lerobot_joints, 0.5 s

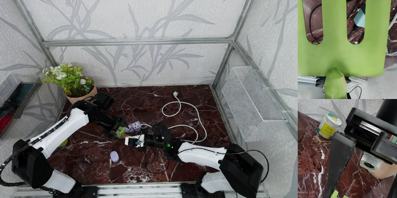R joints 53 76 33 30 -21 -41, 200 49 217, 28 94 -19, 80 -12 58, 23. L joints -28 87 75 -63 33 -88, 231 73 196, -7 -58 -81, 83 -49 28, 61. Camera -151 -55 896, 65 0 -76, -2 -100 -1
{"right_j1.pos": 52.6, "right_j2.pos": 75.6, "right_j3.pos": 32.8, "right_j4.pos": 29.8, "right_j5.pos": -21.4, "right_j6.pos": -40.8, "right_grip.pos": 25, "left_j1.pos": -28.1, "left_j2.pos": 86.7, "left_j3.pos": 75.0, "left_j4.pos": -63.0, "left_j5.pos": 33.4, "left_j6.pos": -88.4, "left_grip.pos": 66}

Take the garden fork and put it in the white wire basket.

{"right_j1.pos": 52.6, "right_j2.pos": 75.5, "right_j3.pos": 32.5, "right_j4.pos": 30.7, "right_j5.pos": -21.0, "right_j6.pos": -40.0, "right_grip.pos": 0, "left_j1.pos": -28.1, "left_j2.pos": 86.9, "left_j3.pos": 75.2, "left_j4.pos": -64.2, "left_j5.pos": 32.4, "left_j6.pos": -87.4, "left_grip.pos": 100}
